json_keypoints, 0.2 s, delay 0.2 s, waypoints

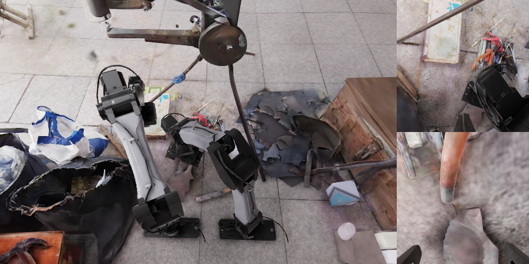R 259 103 21, 1 2 -100, -30 -95 -3, 88. L 278 210 298, 50 -12 -86, 7 -98 18, 0. Camera -154 39 933, 52 1 -86, 3 -100 0
{"right": {"points": [257.3, 100.4, 141.2, 275.0, 154.4, 22.6, 242.5, 51.7, 19.9]}, "left": {"points": [218.2, 224.3, 401.0, 278.3, 200.0, 299.5, 277.0, 219.6, 296.0]}}

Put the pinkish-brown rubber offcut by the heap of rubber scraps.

{"right": {"points": [253.8, 96.2, 135.3, 268.7, 147.7, 15.1, 236.1, 44.2, 15.6]}, "left": {"points": [217.6, 224.9, 400.9, 277.9, 200.6, 299.5, 276.4, 220.2, 295.9]}}
